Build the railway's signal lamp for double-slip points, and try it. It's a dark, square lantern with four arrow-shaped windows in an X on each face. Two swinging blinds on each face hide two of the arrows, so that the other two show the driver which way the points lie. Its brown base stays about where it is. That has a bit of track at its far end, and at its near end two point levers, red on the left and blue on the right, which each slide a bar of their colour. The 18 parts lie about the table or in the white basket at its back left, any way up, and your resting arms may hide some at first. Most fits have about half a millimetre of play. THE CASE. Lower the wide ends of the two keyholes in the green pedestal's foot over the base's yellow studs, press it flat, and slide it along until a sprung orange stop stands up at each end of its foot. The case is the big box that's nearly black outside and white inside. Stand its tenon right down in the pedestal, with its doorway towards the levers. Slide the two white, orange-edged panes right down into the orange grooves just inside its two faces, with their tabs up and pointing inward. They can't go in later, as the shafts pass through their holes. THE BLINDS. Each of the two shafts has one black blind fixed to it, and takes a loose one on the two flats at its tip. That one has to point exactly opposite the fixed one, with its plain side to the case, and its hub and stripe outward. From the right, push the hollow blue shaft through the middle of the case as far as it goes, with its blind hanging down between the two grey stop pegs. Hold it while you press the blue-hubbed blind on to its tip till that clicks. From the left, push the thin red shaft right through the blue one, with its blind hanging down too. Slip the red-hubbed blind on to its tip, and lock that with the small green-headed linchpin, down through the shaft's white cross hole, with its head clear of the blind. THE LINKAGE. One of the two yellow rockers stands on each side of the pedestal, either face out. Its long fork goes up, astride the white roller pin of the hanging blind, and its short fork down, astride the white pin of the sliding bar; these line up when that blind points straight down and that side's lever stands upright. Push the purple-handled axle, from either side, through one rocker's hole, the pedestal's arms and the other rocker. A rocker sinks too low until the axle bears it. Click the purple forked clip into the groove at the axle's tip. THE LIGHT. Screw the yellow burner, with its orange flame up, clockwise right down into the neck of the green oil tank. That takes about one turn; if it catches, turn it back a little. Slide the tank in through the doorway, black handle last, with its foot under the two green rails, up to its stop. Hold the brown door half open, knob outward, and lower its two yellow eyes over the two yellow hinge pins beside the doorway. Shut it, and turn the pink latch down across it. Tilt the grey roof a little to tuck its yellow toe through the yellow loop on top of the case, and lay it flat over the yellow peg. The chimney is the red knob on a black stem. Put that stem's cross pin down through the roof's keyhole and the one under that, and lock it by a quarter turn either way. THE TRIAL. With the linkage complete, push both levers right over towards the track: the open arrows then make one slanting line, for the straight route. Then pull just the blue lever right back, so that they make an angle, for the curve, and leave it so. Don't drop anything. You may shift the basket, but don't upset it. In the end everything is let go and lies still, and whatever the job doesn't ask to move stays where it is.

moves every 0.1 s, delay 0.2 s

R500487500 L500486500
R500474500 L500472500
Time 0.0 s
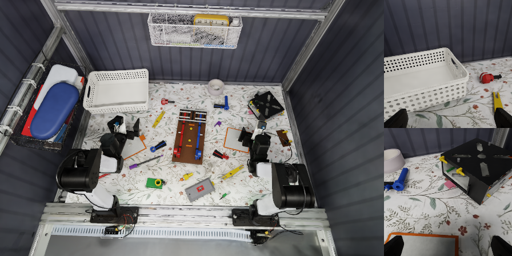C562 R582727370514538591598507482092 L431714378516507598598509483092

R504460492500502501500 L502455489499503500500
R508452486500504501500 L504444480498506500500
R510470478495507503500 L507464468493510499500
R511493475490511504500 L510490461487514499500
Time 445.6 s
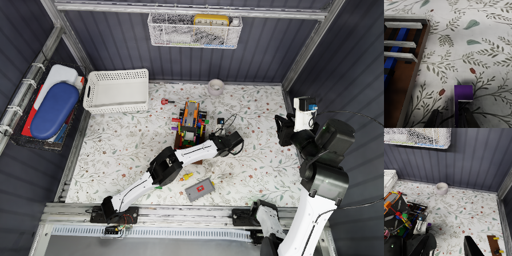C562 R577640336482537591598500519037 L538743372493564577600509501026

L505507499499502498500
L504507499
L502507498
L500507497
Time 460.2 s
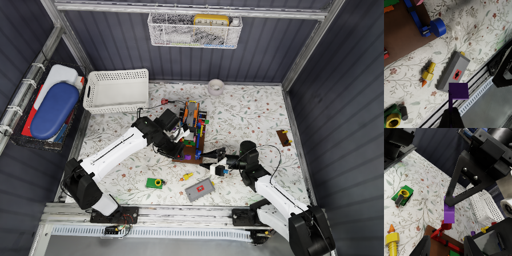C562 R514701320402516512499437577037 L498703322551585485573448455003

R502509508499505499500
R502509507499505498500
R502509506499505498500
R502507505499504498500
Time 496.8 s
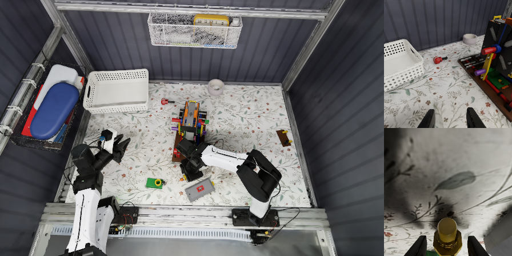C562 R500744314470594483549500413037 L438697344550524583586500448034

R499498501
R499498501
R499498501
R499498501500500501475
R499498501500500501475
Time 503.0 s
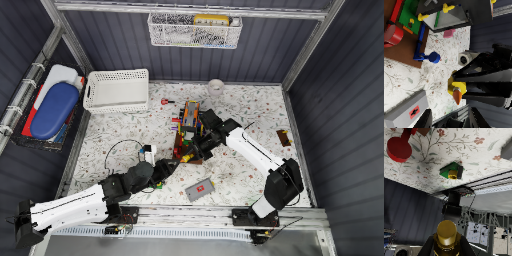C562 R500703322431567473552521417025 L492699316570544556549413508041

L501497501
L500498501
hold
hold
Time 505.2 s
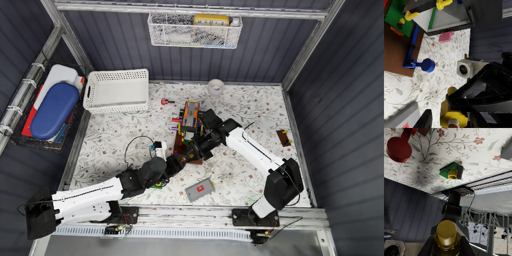C562 R500703322431567473552521417025 L501703322569544558548413509041

hold
hold
L500501500501501500484
L500501500500501500484
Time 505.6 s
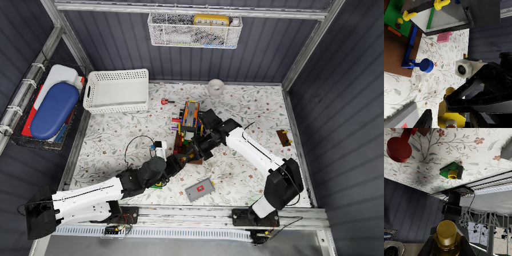C562 R500703322431567473552521417025 L501703322570543557547412509041

L500501500500501500491
hold
hold
hold
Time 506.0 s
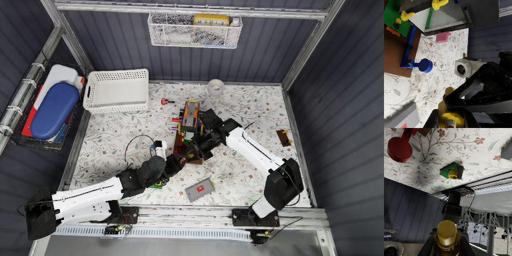C562 R500703323431567473552521417025 L501703323570543557547412508026

L500501499500500500475
L500502499500500500475
L500502499500500500476
L500501499500500500476
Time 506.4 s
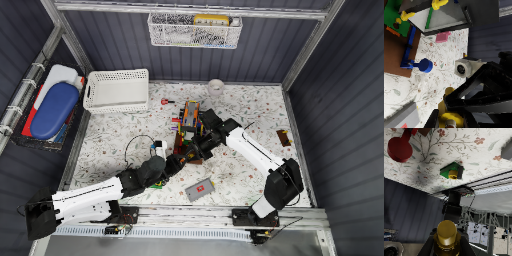C562 R500703323431567473552521417025 L501703323570543557547412508025

L500502499500500500476
hold
hold
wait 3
R500500499500500501520
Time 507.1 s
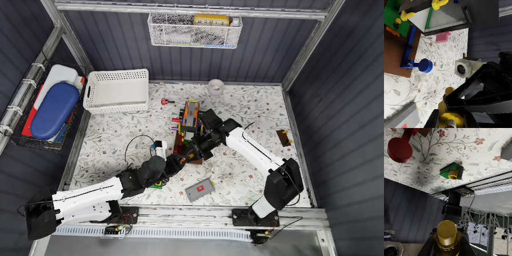C562 R500703323431567473552521417025 L501703323570543557547412508025

R500499499500500501520
R500500499500500501518
hold
R501500498
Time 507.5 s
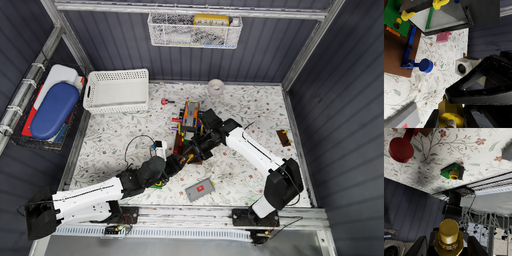C562 R500703323430567474552522418044 L501703323570543557547412508025

R501500498
R501500498
R502500498
R502500498
hold
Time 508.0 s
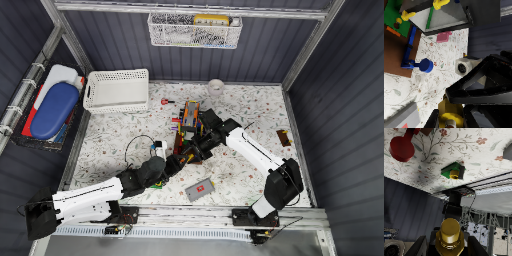C562 R500703323430567474552522418044 L501703323570543557547412508025

hold
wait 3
R506493502
R511488504
R516483507
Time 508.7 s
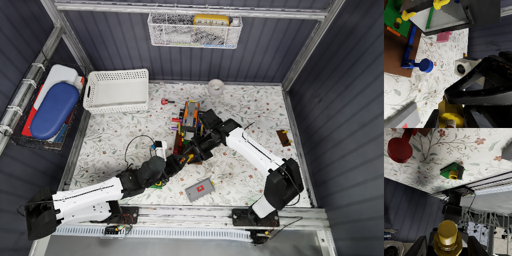C562 R501703323430567474552521417044 L501703323570543557547412508025

R516479507
R516476506502498501500
R517478504
R512484501
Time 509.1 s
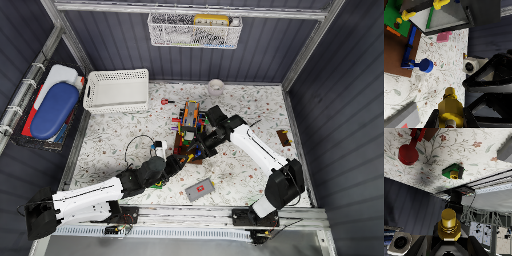C562 R506699326430567475550521416044 L501703323570543557547412508025

R506490499
R501495497
R499495499
R498495500
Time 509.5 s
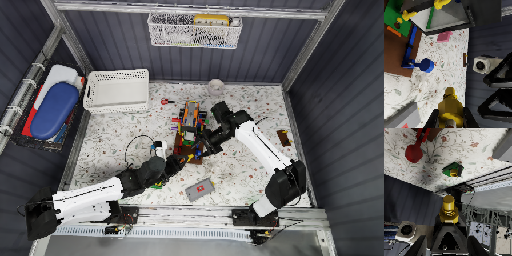C562 R509697326430567474551521416044 L501704323570543557547412508025

R498495501
R498496501
R499498501
hold
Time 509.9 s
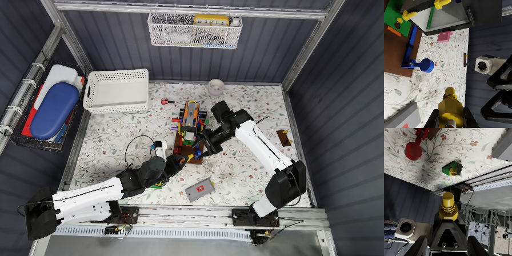C562 R509695326430567475551522417044 L501704323570543557547412508025

hold
hold
hold
hold
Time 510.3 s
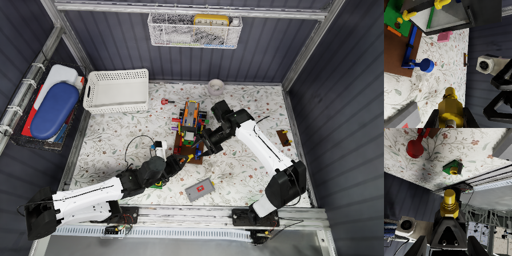C562 R509695326430567474551522417044 L501704323570543557547412508025

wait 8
R510498503502500500500 L493503496494498505490
R519496505504499499500 L486507492488496511490
R524497506512496497500 L479510489482494515490
R525498505518494495500 L472516487480492518490
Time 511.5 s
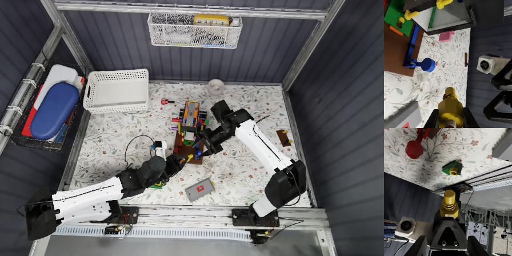C562 R511695328430567475552524418044 L500703322567549555551415514025

R524501503524492492500 L467523485478491520490
R526500503527492491500 L464528483476491522490
R527501503529492490500 L463530483476491523490
R527505505529492490500 L464530482475491524490
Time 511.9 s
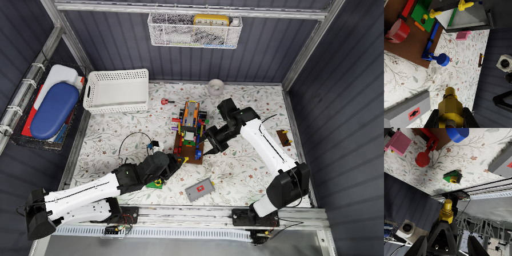C562 R516694329434573483557534425044 L495704319557565549560425530025

R528508508529492489500 L462530481475491524490
R527508511529492490500 L461528480475491523490
R527506513530493490500 L461526479475491523490
R526505513530493490500 L461525478475491523490
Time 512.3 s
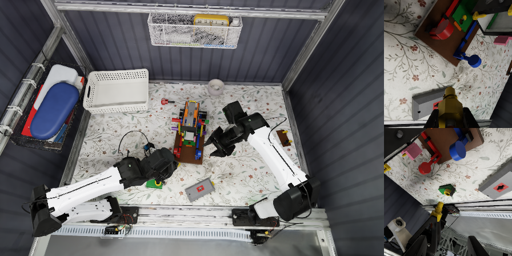C562 R524695329442581498567546442044 L486709316537586536570449550025

R526504514531493490500 L461524478474491523490
R526503515531493490500 L460523477474491523490
R526503516532493490500 L461523476474492523490
R525502516532493490500 L462523475474492522490
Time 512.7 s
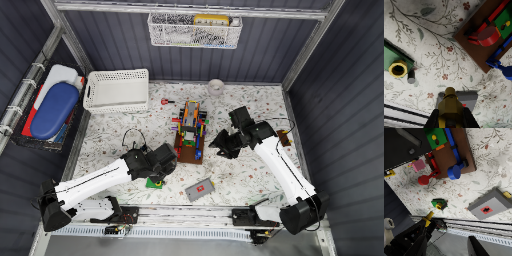C562 R530696329447584512574553458044 L480714313519596521573472562025

R525501517532493490500 L467529477481494517490
R524499518532493490500 L471535480487496512490
R524499519532493490500 L477528482491498509490
R524498518532493490500 L482519487494499507490
